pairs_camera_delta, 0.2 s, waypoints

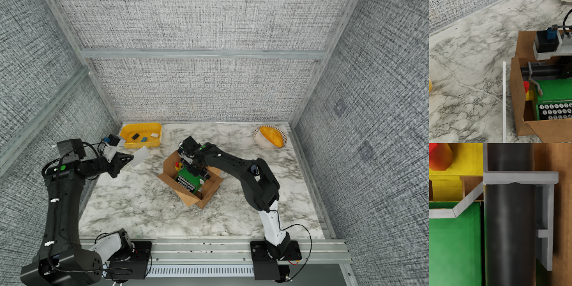R -94 126 897, -23 35 91, 59 -69 42, 25. L -330 57 706, 57 -19 80, 75 52 -41, 2. Camera 873, 0 -63 -78

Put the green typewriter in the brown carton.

R: position x=+2 y=+15 z=+14 rotation rx=-0.3 ry=+1.9 rz=-0.4 grip=-13 | L: position x=+0 y=+0 z=+0 rotation rx=-0.1 ry=+0.1 rz=+0.0 grip=-2
